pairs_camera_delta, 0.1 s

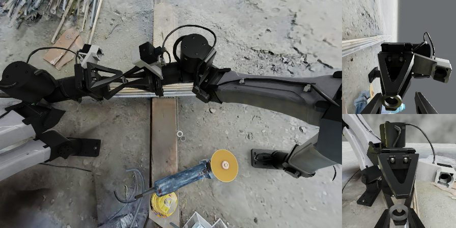R -116 -93 373, -99 15 1, -14 -97 18, 24. L -135 -95 366, 98 -20 2, -2 -20 -98, 44. Camera 564, -3 -17 -99

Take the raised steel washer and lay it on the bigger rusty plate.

R: position x=+0 y=+0 z=+0 rotation rx=-0.2 ry=+0.2 rz=+0.3 grip=-7 | L: position x=+1 y=+0 z=-1 rotation rx=+0.6 ry=+0.1 rz=+0.0 grip=-27
